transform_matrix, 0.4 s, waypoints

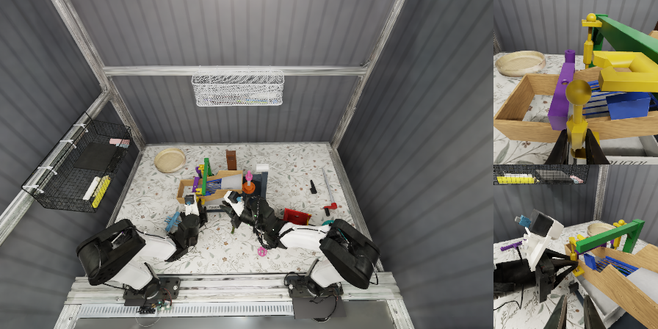R 252 35 184, 50 85 -17, 86 -50 0, 16. L 311 161 104, 98 3 -22, 3 -100 2, 15. Camera -119 -55 894, 63 0 -78, -1 -100 -1
right matrix: 0.084 0.864 0.496 0.252 0.143 -0.503 0.853 0.035 0.986 -0.001 -0.166 0.184; gripper: 0.016
left matrix: 0.220 0.032 0.975 0.311 0.023 -0.999 0.027 0.161 0.975 0.016 -0.220 0.104; gripper: 0.015

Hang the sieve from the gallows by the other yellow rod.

right matrix: 0.083 0.864 0.496 0.252 0.141 -0.503 0.853 0.035 0.987 -0.001 -0.164 0.184; gripper: 0.015
left matrix: 0.216 0.033 0.976 0.313 0.095 -0.995 0.013 0.150 0.972 0.090 -0.218 0.104; gripper: 0.000
